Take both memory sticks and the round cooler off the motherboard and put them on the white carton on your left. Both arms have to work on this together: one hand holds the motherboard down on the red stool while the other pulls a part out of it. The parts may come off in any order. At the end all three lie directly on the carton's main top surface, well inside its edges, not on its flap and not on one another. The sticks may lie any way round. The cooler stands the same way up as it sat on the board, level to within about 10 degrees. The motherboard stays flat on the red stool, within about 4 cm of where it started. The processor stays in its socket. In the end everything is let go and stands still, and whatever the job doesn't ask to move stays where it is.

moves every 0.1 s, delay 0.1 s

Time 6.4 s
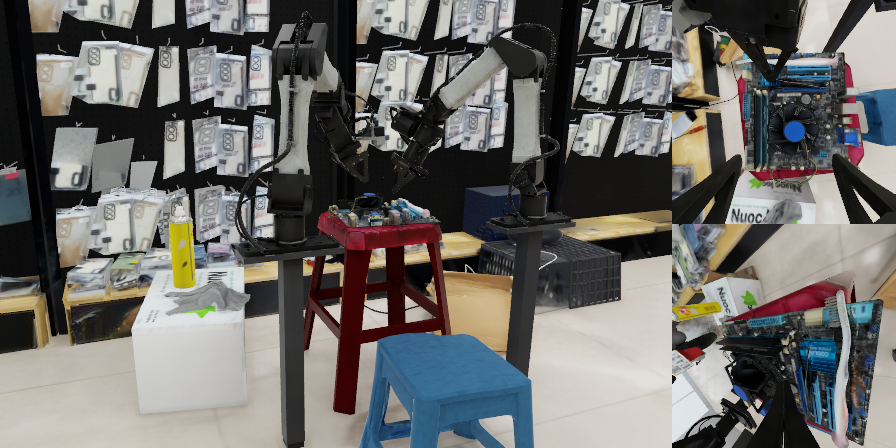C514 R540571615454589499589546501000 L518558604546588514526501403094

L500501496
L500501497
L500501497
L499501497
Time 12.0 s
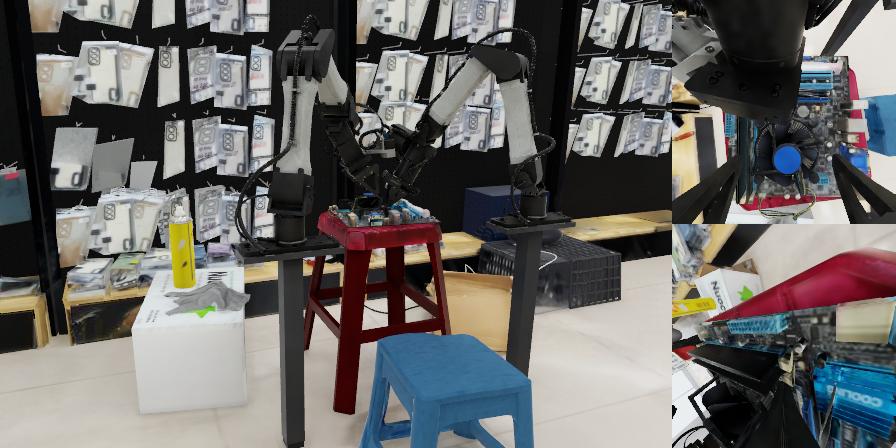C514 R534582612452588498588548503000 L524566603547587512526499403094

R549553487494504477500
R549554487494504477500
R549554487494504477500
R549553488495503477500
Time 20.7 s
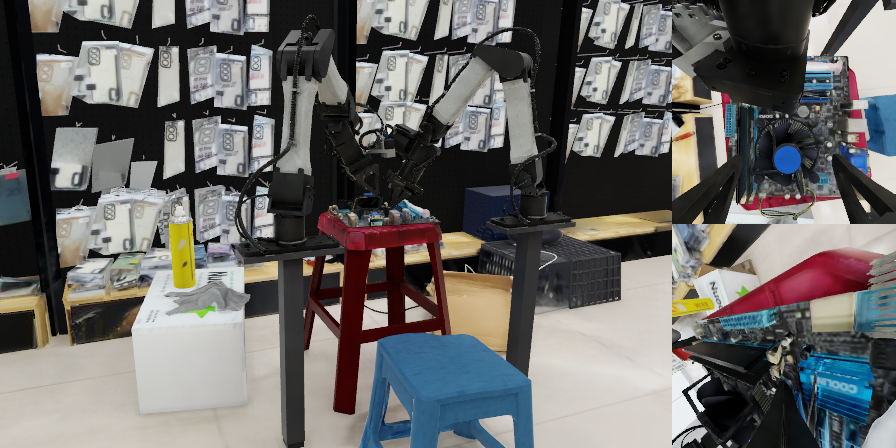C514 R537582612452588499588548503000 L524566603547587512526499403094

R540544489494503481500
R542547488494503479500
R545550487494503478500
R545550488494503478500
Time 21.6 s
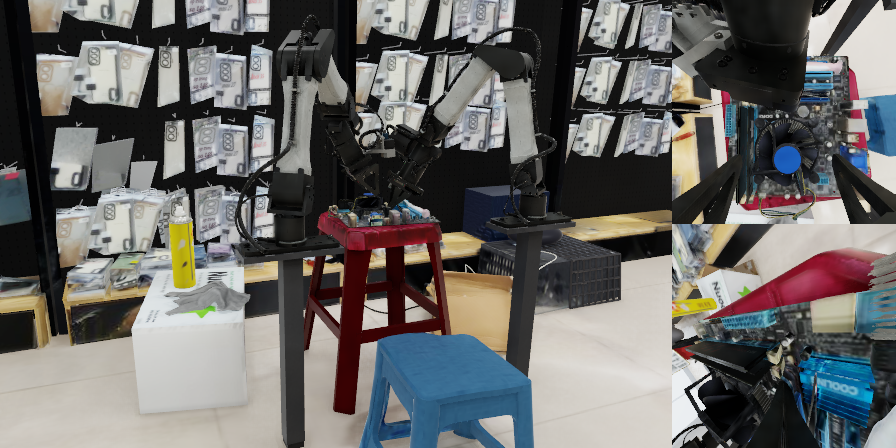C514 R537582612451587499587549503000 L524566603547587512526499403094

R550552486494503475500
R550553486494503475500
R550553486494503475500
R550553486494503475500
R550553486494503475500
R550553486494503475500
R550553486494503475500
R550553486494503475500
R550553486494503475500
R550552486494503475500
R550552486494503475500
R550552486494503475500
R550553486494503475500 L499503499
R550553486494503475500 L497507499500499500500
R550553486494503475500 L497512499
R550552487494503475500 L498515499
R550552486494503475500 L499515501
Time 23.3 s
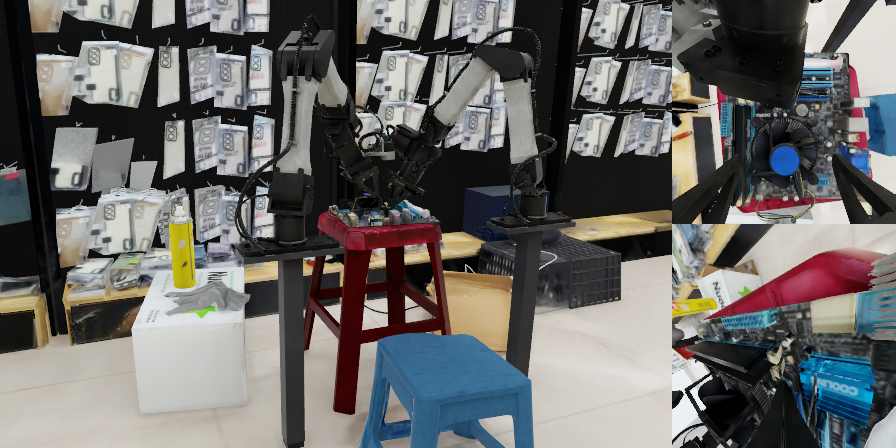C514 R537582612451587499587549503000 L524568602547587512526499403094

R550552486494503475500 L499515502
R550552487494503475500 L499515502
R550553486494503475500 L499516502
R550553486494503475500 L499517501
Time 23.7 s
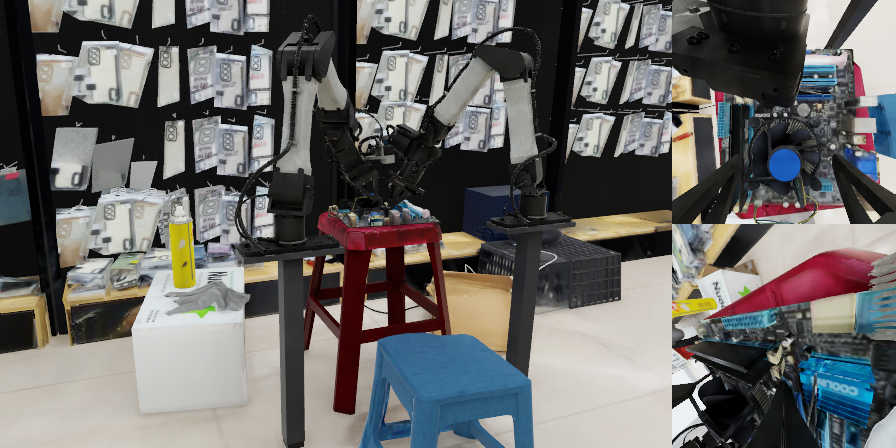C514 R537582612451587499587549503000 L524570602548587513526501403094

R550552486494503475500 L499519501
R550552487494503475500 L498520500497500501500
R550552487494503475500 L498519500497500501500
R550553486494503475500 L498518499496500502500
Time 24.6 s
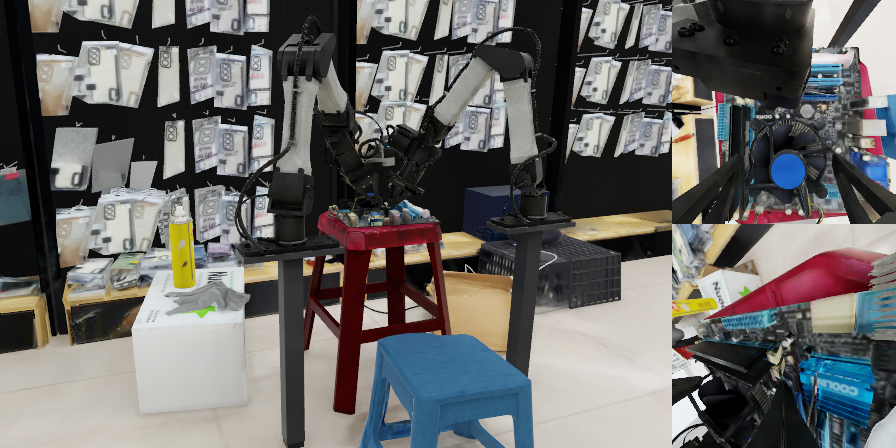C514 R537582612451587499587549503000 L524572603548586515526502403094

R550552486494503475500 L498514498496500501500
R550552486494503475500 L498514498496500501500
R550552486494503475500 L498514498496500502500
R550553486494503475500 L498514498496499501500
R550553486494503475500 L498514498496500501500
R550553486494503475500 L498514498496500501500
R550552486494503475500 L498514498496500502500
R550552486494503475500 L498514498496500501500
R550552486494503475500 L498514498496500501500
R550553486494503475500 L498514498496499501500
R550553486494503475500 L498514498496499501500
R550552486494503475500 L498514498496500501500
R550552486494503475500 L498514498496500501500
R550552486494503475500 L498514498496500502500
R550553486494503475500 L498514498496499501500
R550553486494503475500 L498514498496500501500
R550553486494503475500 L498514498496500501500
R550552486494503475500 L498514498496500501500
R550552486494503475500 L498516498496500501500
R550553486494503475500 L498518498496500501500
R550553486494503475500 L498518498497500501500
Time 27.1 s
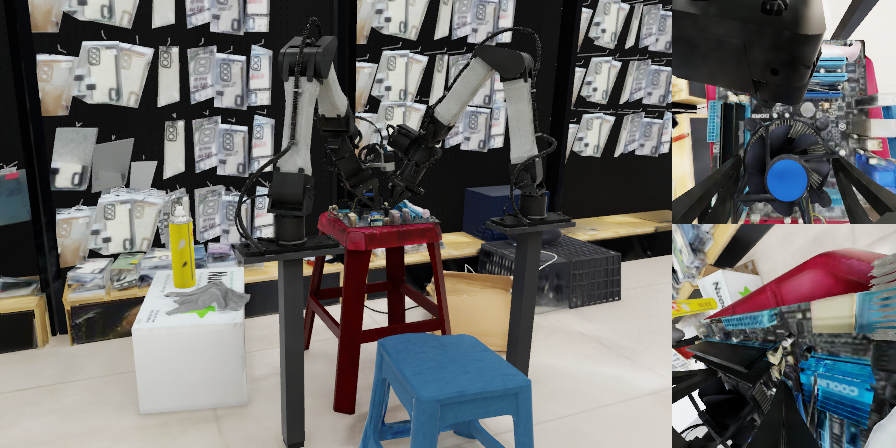C514 R537582612450587499587550503000 L524575603548587513526501403094

R550553486493503475500 L498510499
R550553486493503475500 L498510498
R550553486494503475500 L498510498
R550553486494503475500 L498510498
R550553486494503475500 L498511498
R550553486494503475500 L498510498
R550553486494503475500 L498509498
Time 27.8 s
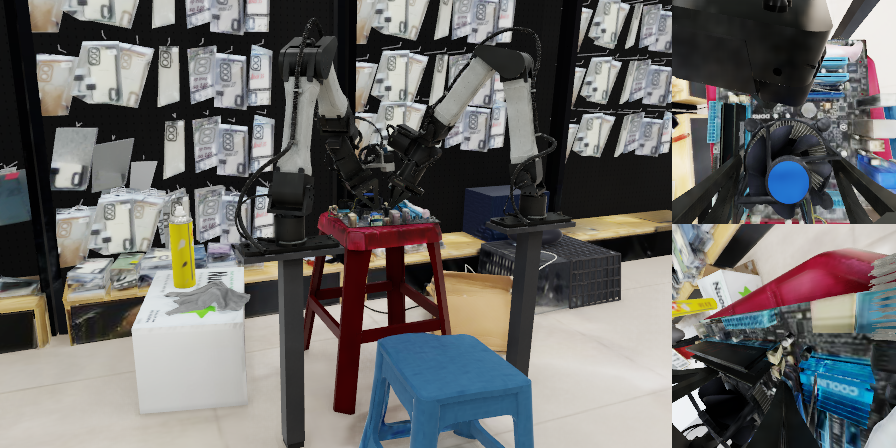C514 R537582612450587499587550503000 L524575603548587513526500403094

R550553486494503475500 L498507499
R550553486494503475500 L498506499
R550553486494503475500 L498506499
R550553486494503475500 L498506499
R550552486494503475500 L498506499
R550552486494503475500 L498506499
R550552486494503475500 L498506499
R550553486494503475500 L498505499
R550553486493503475500 L499503499
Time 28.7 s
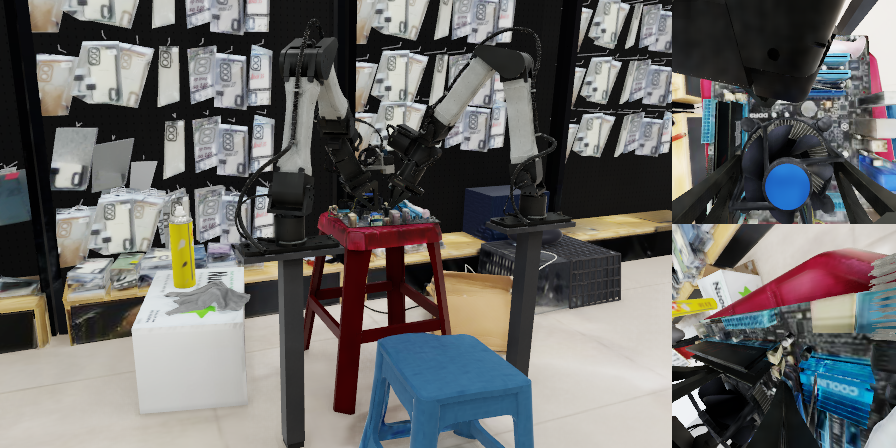C514 R537582612450587499587550503000 L524577603547587512526500403094

R550552486494503475500 L499503500
R550553486494503475500 L499502500
R550553486493503475500 L499502500
R550553486494503475500 L499502500
R550553486494503475500 L499502500
R550553486493503475500 L499502500
R550553486493503475500 L499502500500499500460
R550553486494503475500 L499502500500499500460
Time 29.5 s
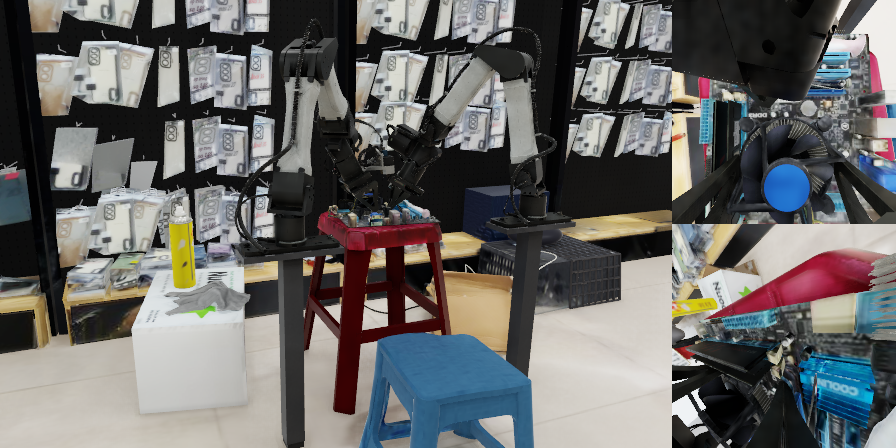C514 R537582612450587499587550503000 L524577603547587512526500403093

R550553486494503475500 L499502499499499501460
R550554486493503475500 L499502499499499501460
R550554486494503475500 L499502499499499501460
R550554486493503475500 L499493499
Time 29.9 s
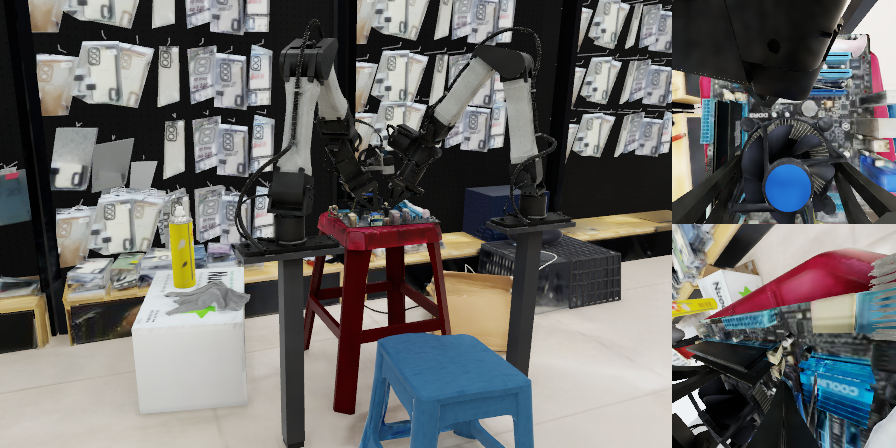C514 R537582612450587499587550503000 L524577603547587512526500403091

R550554486493503475500 L499485499
R550554486494503475500 L499478499
R550554486494503475500 L500471501
R550554486494503475500 L500466500
R550554486493503474500 L500461500
R552554486493503473500 L501457501
R553554486493504473500 L503454501
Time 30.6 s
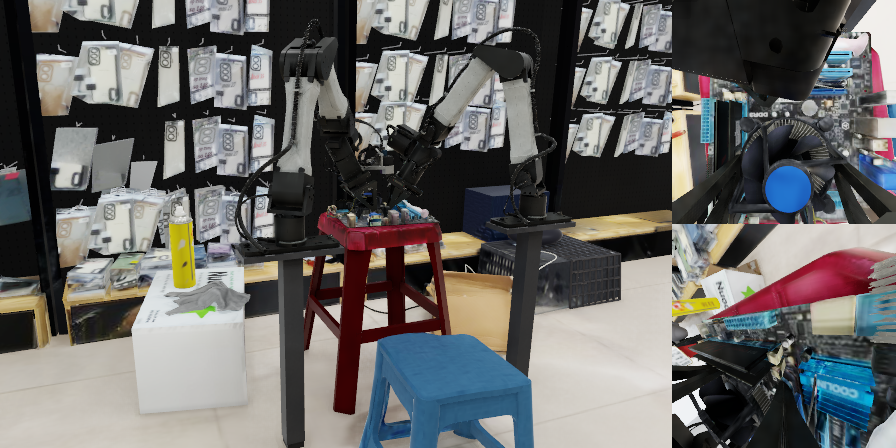C514 R536582612449586499586551503000 L523576602545589511526499404091

R556555485493504472500 L504452501502500497490
R555556486493504472500 L504455501503500497490
R555556486494504472500 L504462502504500496490
R555557486494504472500 L505466504505500496490
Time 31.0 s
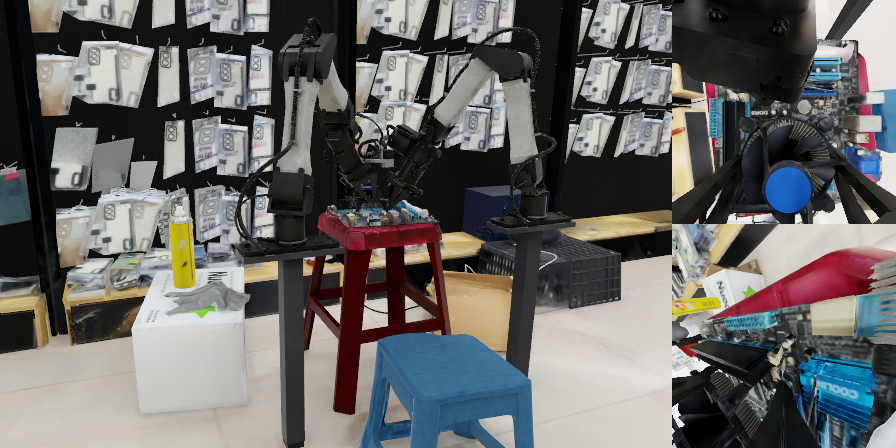C514 R535582612448586499586552503000 L523572602544589509527496404091

R555557486494504472500 L506467505505500496490
R555558486494504472500 L506467506506501496490
R555558486494504472500 L507467506506501496490
R555558486494504472500 L507467507507500496490
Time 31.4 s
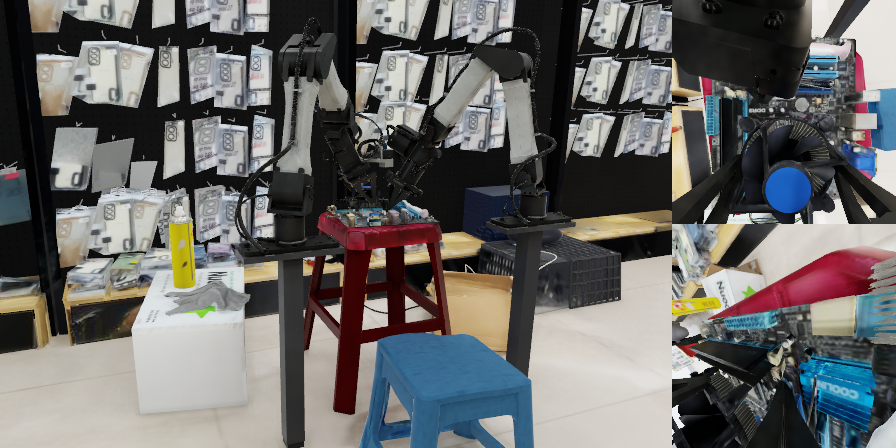C514 R535582612448586499586552503000 L522572601543590507527495404091

R555559486494504472500 L507467508507500495490
R555559486494504472500 L507467508507500495490
R555559486494504472500 L507467508507501496490
R555559486494504472500 L507467508507501496490
R555558486494504472500 L507467508507500495490
R555558486494504472500 L507467508507500495490
R555558486494504472500 L507467508507500495490
R555558486494504472500 L507467508507501496490
R555558486494504472500 L507467508507501496490
R555558486494504472500 L507467508507500495490
R555558486494504472500 L507467508507500495490
R555558486494504472500 L507467508507500496490
R555558486494504472500 L507467508507501496490
R555558486494504472500 L507467508507501495490
R555558486494504472500 L507467508507500495490
R555558486494504472500 L507467508507500495490
R555558486494504472500 L507467508507500496490
R555558486494504472500 L508467508507501496490
R555558486494504472500 L508467508507501495490
R555558486494504472500 L500454506507493496490
R555558486494504472500 L492441505507485496490
R555558486494504472500 L480438505507477496490
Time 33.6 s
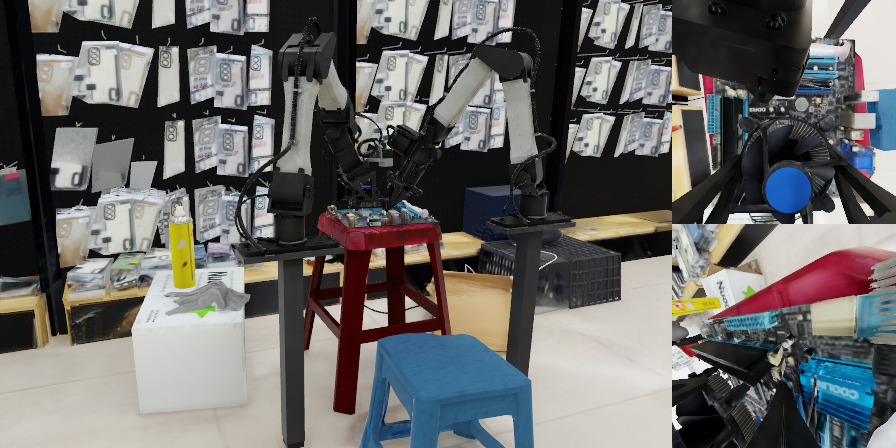C514 R535582612448586499586552504000 L521570601543590509529495404091

R555558486494504472500 L470444504506473497490
R555558486494504472500 L462463502504472498490
R555558486494504472500 L457479499501472499490
R555558486494504472500 L470486498500480499490
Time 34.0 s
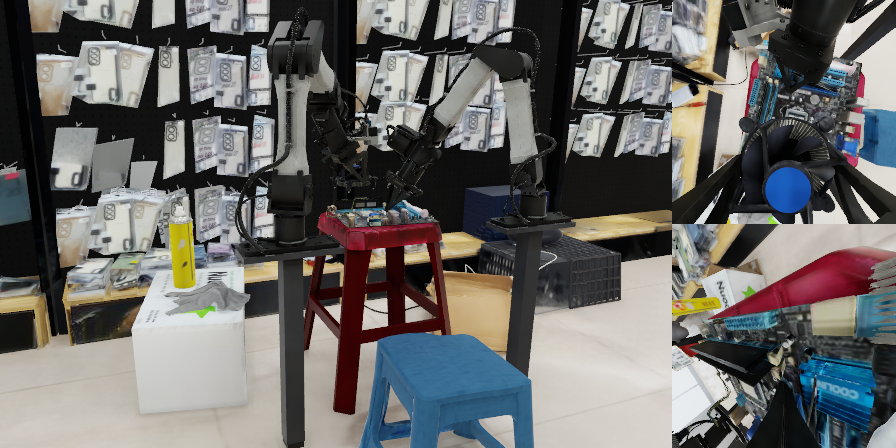C514 R535582612448586499586552504000 L511558603541588523551498414091

R555558486494504472500 L470483503503480499490
R555558486494504472500 L468479506505479499490
R555558486494504472500 L474478505506483499490
R555558486494504472500 L470476509507481499490
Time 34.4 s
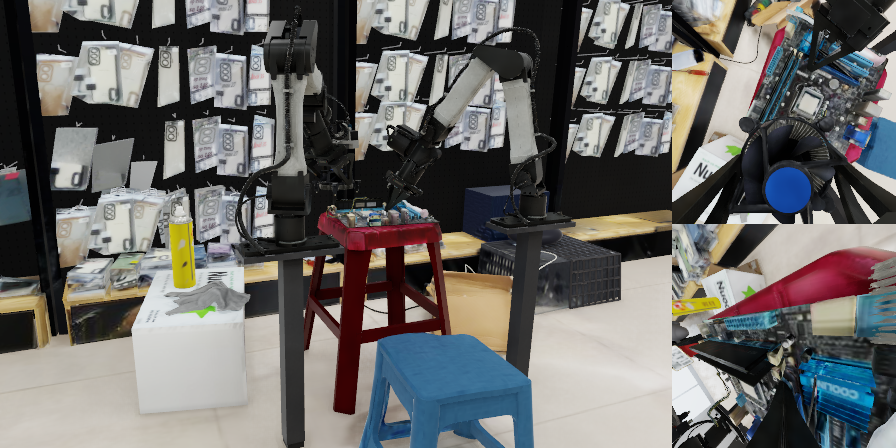C514 R535582612448586499586552504000 L500560601535590526568495427091

R555558486494504472500 L468477510508479499490
R555559486494504472500 L474479509508483500490
R555559486494504472500 L469480510508480500490
R555559486494504472500 L467480512509479500490
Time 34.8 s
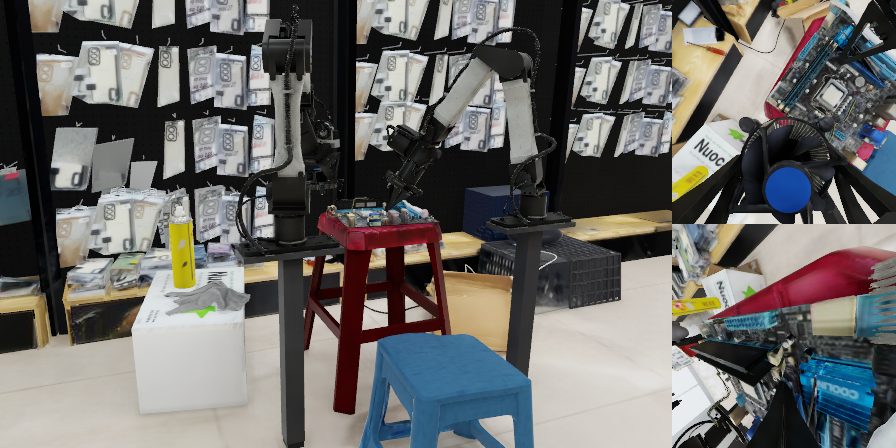C514 R535582612448586499586552504000 L490560602529590532580495441091

R555558486494504472500 L459482514509475500490
R555558486494504472500 L454483516509473502490
R555558486494504472500 L456485518509473502490
R555558486494504472500 L457488519509473502490
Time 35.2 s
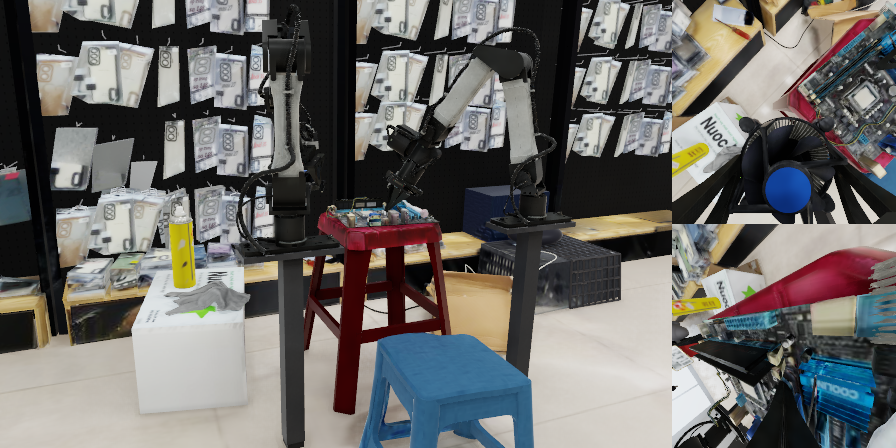C514 R535582612448586499585552504000 L477562603521591537592495461091

R555558486494504472500 L457493520509472502490
R555558486494504472500 L457497522508471502490
R555558486494504472500 L457503523507471502490
R555558486494504472500 L456506524507471503490
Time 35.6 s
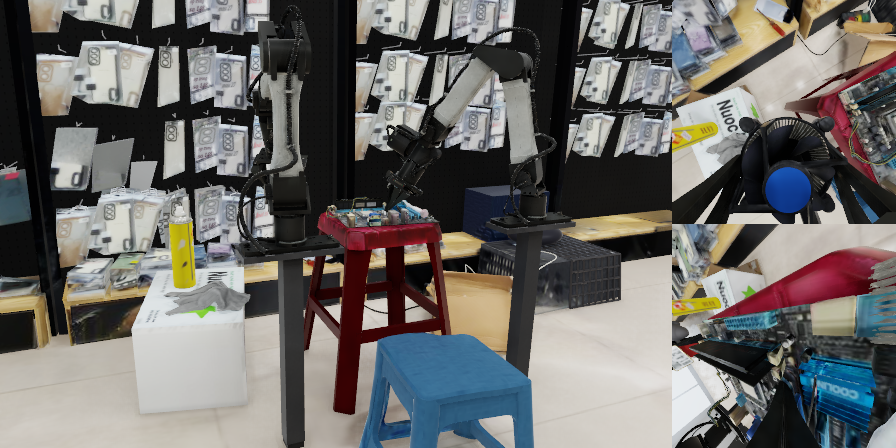C514 R535582612448586499585552504000 L464564605509590542599496487091

R555558486494504472500 L456507525507471503490
R555558486494504472500 L456506527508471504490
R555558486494504472500 L467498524509478504490
R555557486494504472500 L466497525509478504490
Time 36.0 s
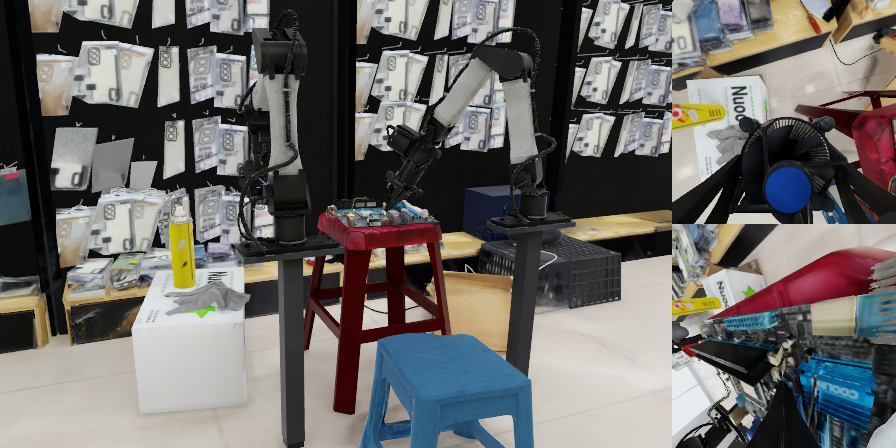C514 R535582612448586499585552504000 L453573608497591541599497513091

R555558486494504472500 L462496528510476505490
R555557486494504472500 L468494526509480504490
R555557486494504472500 L463494528509478505490
R555557486494504472500 L459490534511477506490
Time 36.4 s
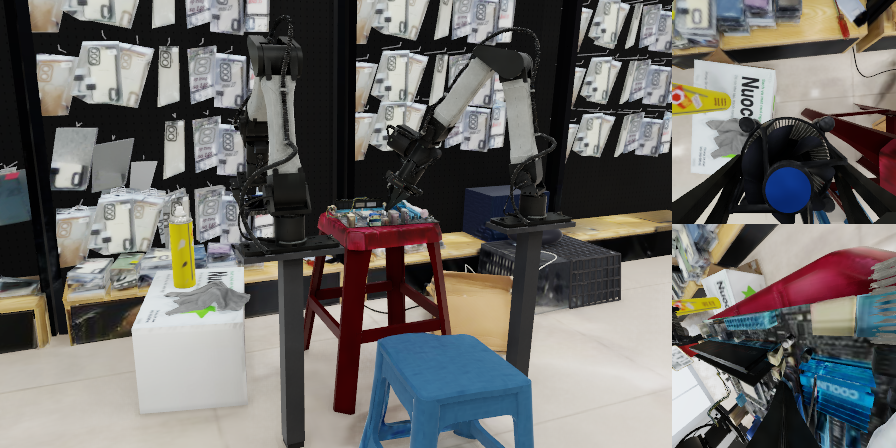C514 R535582612448586499585552504000 L446580608491592537595497531091

R555557486494504472500 L463484535512481507490
R555557486494504472500 L461489533511478507490
R555557486494504472500 L460492532511476507490
R555557486494504472500 L456497535510472507490
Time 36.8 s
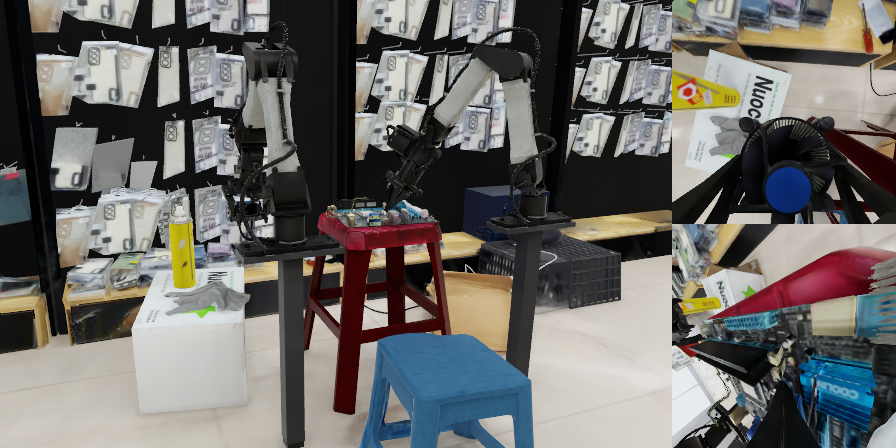C514 R535582612448586499585552504000 L438585612483592535588499547091

R555558486494504472500 L455500534510470507490
R555558486494504472500 L455502533510469508490
R555558486494504472500 L456504532510469508490
R555558486494504472500 L464496529510476508490
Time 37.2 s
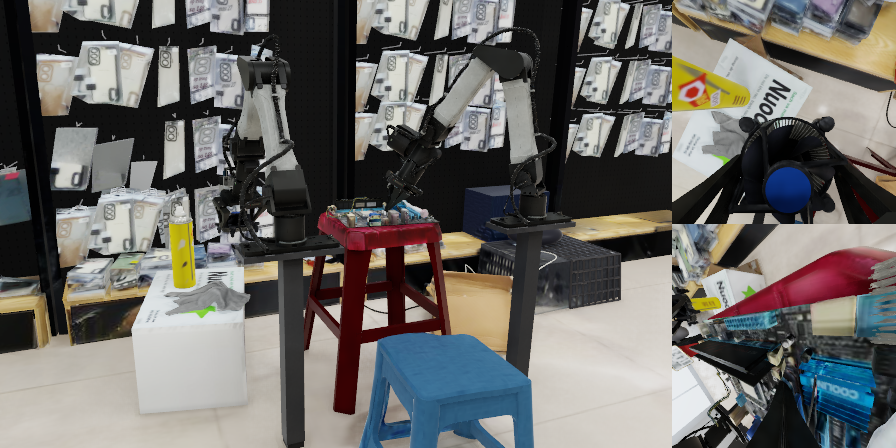C514 R535582612448586499585552504000 L429594616474592529574500567091

R555558486494504472500 L466499527510476508490
R555558486494504472500 L466502527509474508490
R555558486494504472500 L470498527509478508490
R555558486494504472500 L471504525508477508490
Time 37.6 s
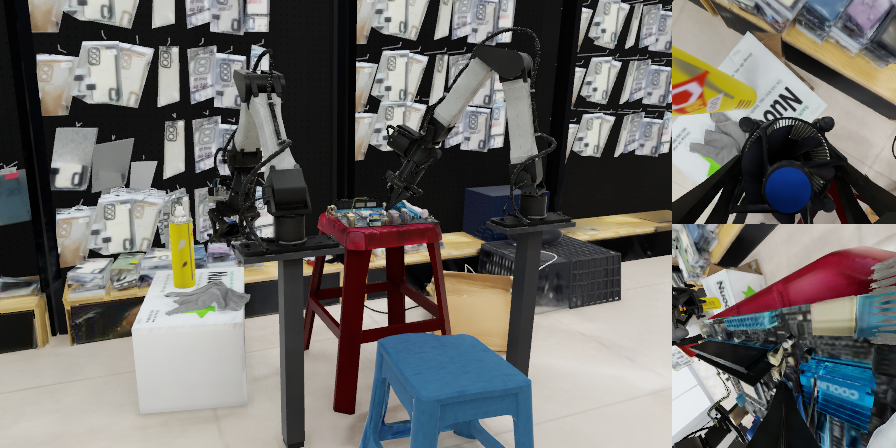C514 R535582612448586499585552504000 L423603619467592523559501581091

R555558486494504472500 L472508523507475508490
R555558486494504472500 L474502523507479509490
R555558486494504472500 L477507519506477508490
R555558486494504472500 L479507516505476508490
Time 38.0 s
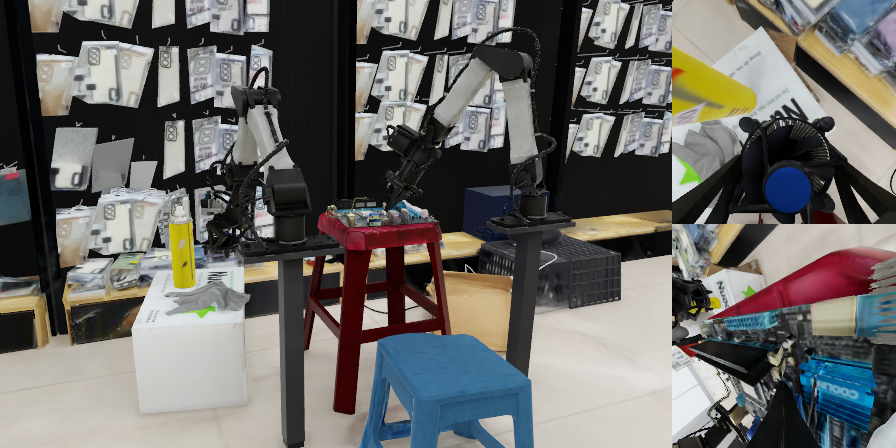C514 R535582612448586499585552504000 L419612623462591518543501590091

R555558486494504472500 L480504518505479508490
R555558486494504472500 L484504514504484507490
R555558486494504472500 L488502509502489507490
R555558486494504472500 L488501511502492507490
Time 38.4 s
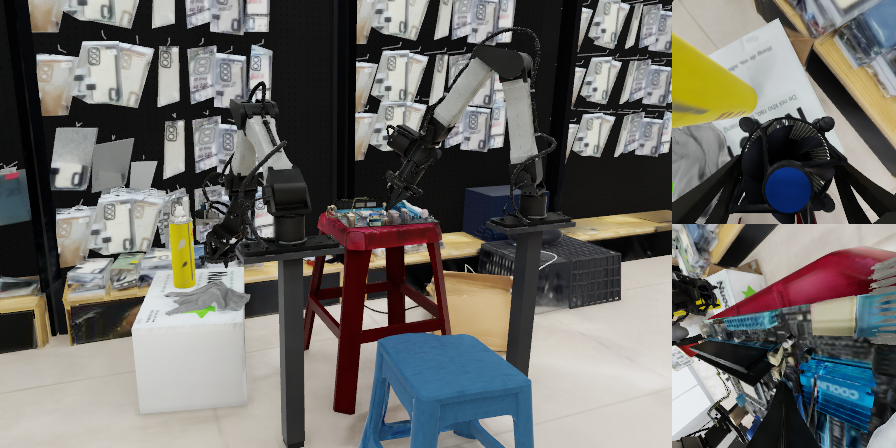C514 R535582612448586499585552504000 L416619624458590512528500596091

R555558486494504472500 L489495511502494507490
R555558486494504472500 L490493512503495507490
R555558486494504472500 L490491513503496507490
R555559486494504472500 L490491514504496507490
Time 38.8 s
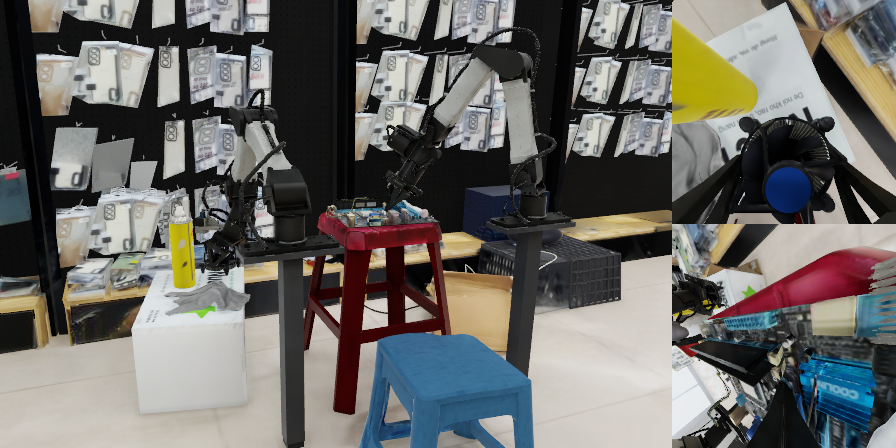C514 R535582612448586499585552504000 L415624623458590510525501597091

R555559486494504472500 L489492514504497508490
R555558486494504472500 L490491515504497508490
R555558486494504472500 L489491516505497508490
R555558486494504472500 L489490517505497508490
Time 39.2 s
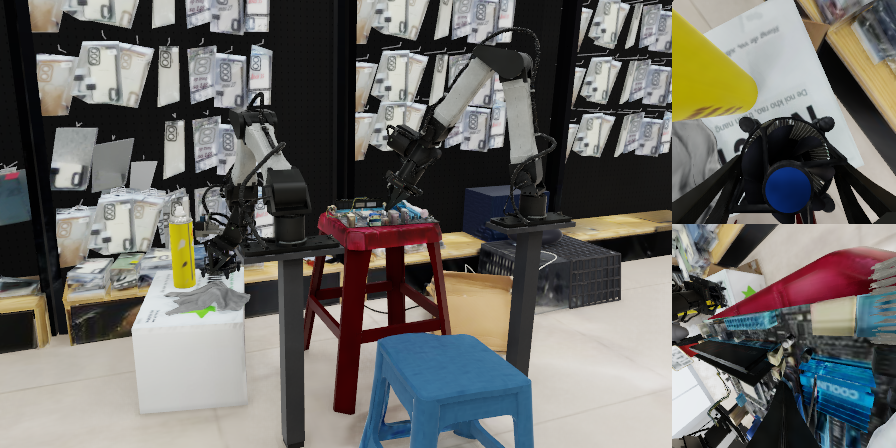C514 R535582612448586499585552504000 L416627623459591509524502597091

R555558486494504472500 L488487518505497508490
R555558486494504472500 L488484519505497508490
R555558486494504472500 L488482519505497508490
R555558486494504472500 L489481518505497508490
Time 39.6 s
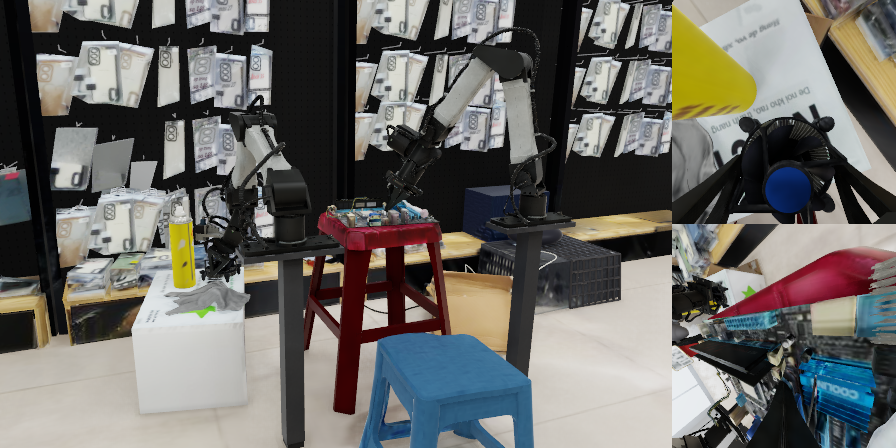C514 R535582612448586499585552504000 L416629623459591509524502597091

R555558486494504472500 L489482517505497508490
R555558486494504472500 L489482516505497508490
R555558486494504472500 L489482516504497508490
R555558486494504472500 L490482516504497508490
R555558486494504472500 L490482516504497508490
R555558486494504472500 L489482516504497508490
R555558486494504472500 L489483515504497508490
R555558486494504472500 L489482515504497508490
R555558486494504472500 L489483515504497508490
R555558486494504472500 L489483515504497508490
R555558486494504472500 L489482515504497508490
R555558486494504472500 L489483516504497508490
R555558486494504472500 L489483516504497508490
R555558486494504472500 L489483516504497508490
R555558486494504472500 L489483515504497508490
R555558486494504472500 L490483515504497508490
R555558486494504472500 L491484513504498507490
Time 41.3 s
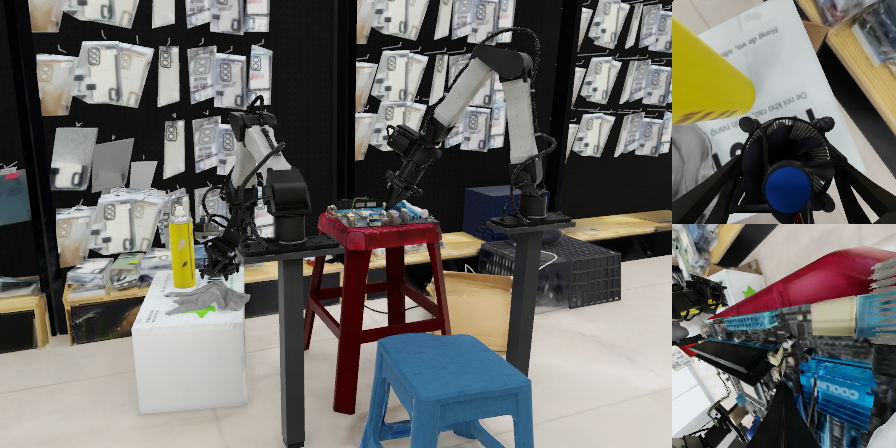C514 R535582612448586499585552504000 L415628624457590509523501597091

R555558486494504472500 L493486511503498506490
R555558486494504472500 L493487511503498505490
R555558486494504472500 L493487511503498505490
R555558486494504472500 L493487511503498505490
R555558486494504472500 L494492509503498505490
R555558486494504472500 L494497508503498505490
R555558486494504472500 L495502506502499505490
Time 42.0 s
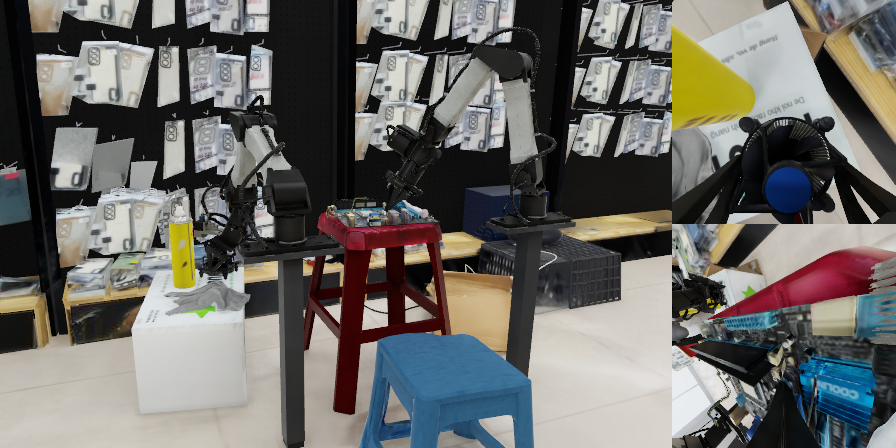C514 R535582612448586499585552504000 L414627625456589510522500598091

R555558486494504472500 L496503505502499504490
R555558486494504472500 L497502505502499504490
R555558486494504472500 L496500507502499504490
R555558486494504472500 L496500507503499504490
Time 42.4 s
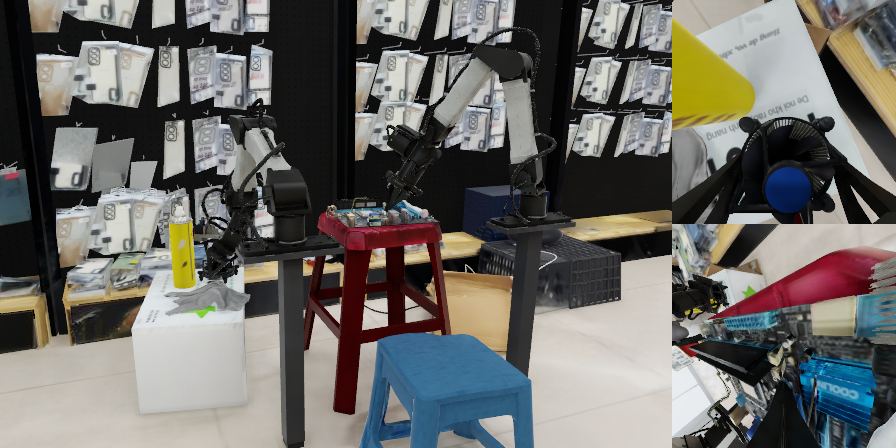C514 R535582612448586499585552504000 L414630624455589510522501598091

R555558486494504472500 L496501507502499504490
R555558486494504472500 L496502507502499504490
R555558486494504472500 L497502506502499503490
R555558486494504472500 L497501505502499503490
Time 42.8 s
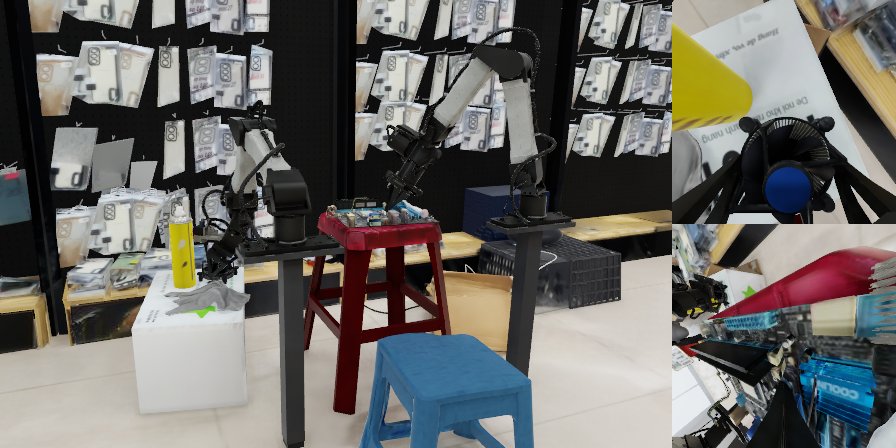C514 R535582612448586499585552504000 L413631624454588510522500598091

R555558486494504472500 L498500504
R555558486494504472500 L498500504
R555558486494504472500 L498500504
R555558486494504472500 L498500504
R555558486494504472500 L498500504
R555558486494504472500 L498500504
R555558486494504472500 L498500504
R555558486494504472500 L498500504
R555559486494504472500 L499500503
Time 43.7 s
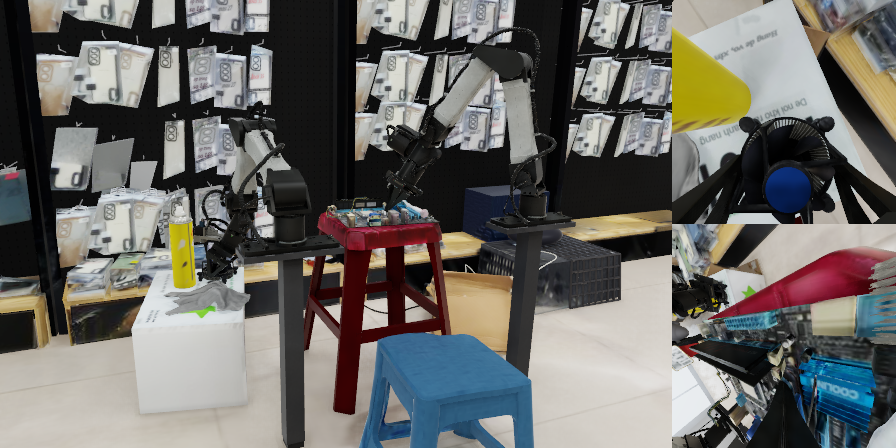C514 R535582612448586499585552504000 L413631625454588511521499598091

R555558486494504472500 L499500503
R555558486494504472500
R555558486494504472500
R555558486494504472500 L500497503501500501514
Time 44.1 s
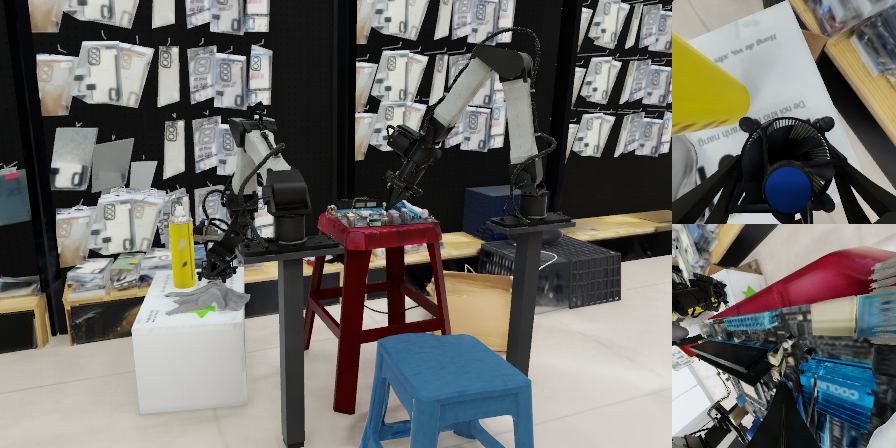C514 R535582612448586499585552504000 L413631626452587511521499598091

R555558486494504472500 L499493504
R555558486494504472500 L498473507502500501500
R555558486494504472500 L498454509503501501500
R555558486494504472500 L498441509503501501500
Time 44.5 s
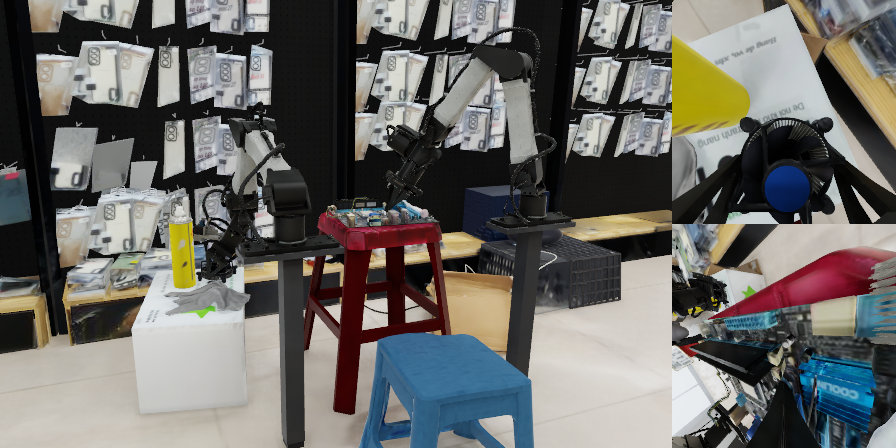C514 R535582612448586499585552504000 L412631626452587511521499598093

R555558486494504472500 L499428508503501501500
R555558486494504472500 L503429504502505500500
R555558486494504472500 L508438495499508499500
R555558486494504472500 L517453485495516498500
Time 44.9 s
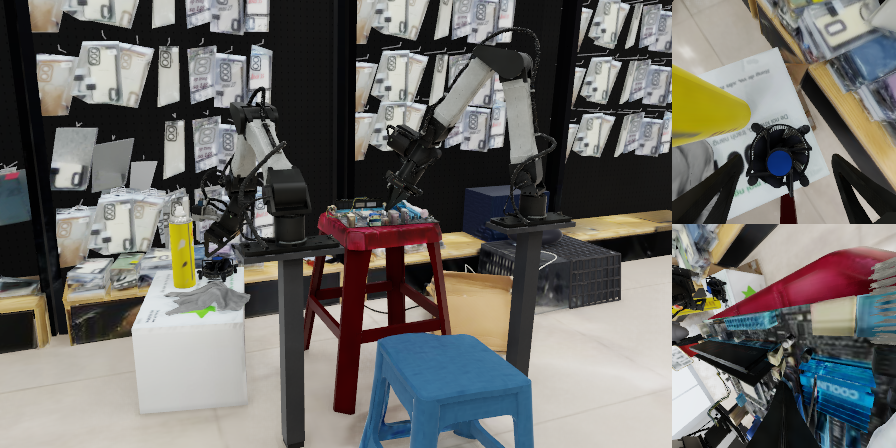C514 R535582612448586499585552504000 L410615630449585517521494598093

R555558486494504472500 L523464480493523498500
R555558486494504472500 L527468480493528497500
R555558486494504472500 L527464488497531497500
R555558486494504472500 L527459495500533497500
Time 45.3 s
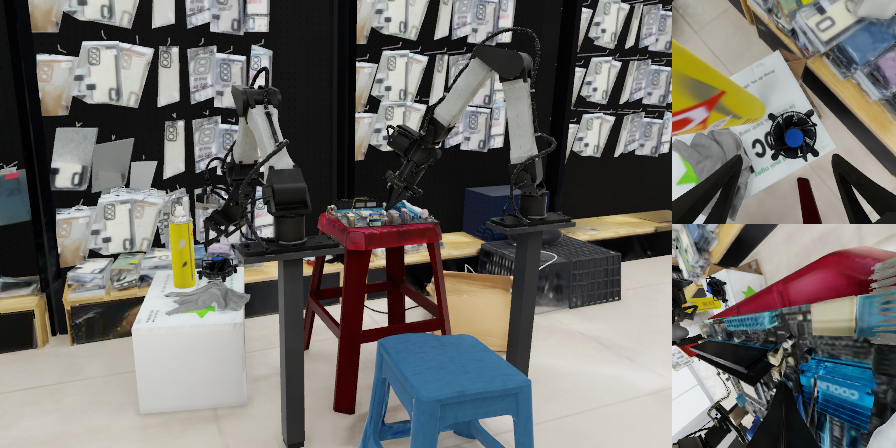C514 R535582612448586499585552504000 L415607623453586518536501593093

R555558486494504472500 L527456497501533497500
R555558486494504472500 L529455497502533498500
R555558486494504472500 L532455495502534498500
R555558486494504472500 L533459494502534498500
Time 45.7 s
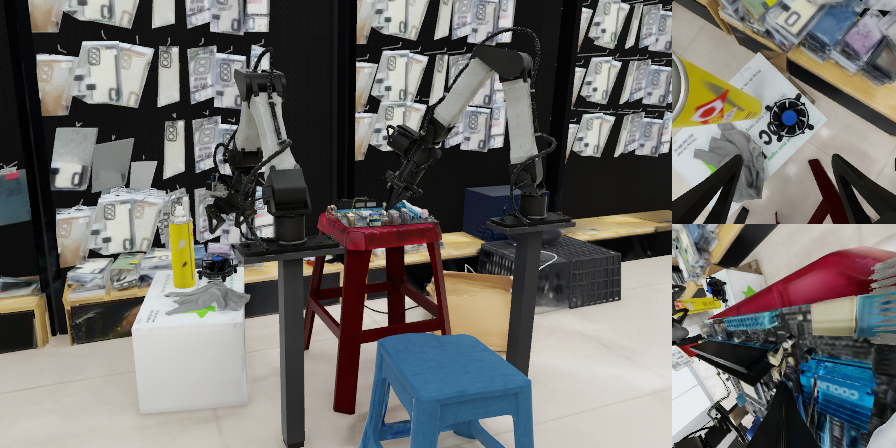C514 R535582612448586499585552504000 L421597620460587528560502580093

R555558486494504472500 L534462496502534497500
R555558486494504472500 L534465496502534497500
R555558486494504472500 L536468494501534497500
R555558486494504472500 L539469490501535497500
